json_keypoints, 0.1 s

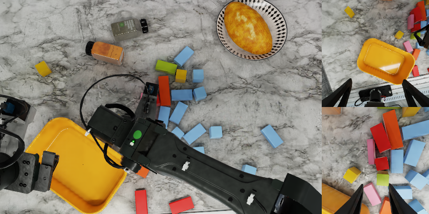R 282 37 72, 38 0 -92, -26 -96 -11, 44. L 208 245 220, 33 -7 -94, -25 -97 -1, 92. Camera 152 -3 749, 25 -1 -97, -6 -100 0
{"right": {"points": [235.9, 37.2, 182.4, 290.2, 68.1, 75.0, 273.7, 6.2, 68.1]}, "left": {"points": [168.9, 253.2, 333.4, 193.9, 190.5, 219.5, 222.3, 298.6, 221.1]}}

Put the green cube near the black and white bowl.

{"right": {"points": [233.3, 34.2, 166.4, 287.3, 61.5, 58.0, 270.8, 0.0, 53.1]}, "left": {"points": [168.9, 253.4, 333.4, 193.9, 190.7, 219.5, 222.2, 298.8, 221.0]}}
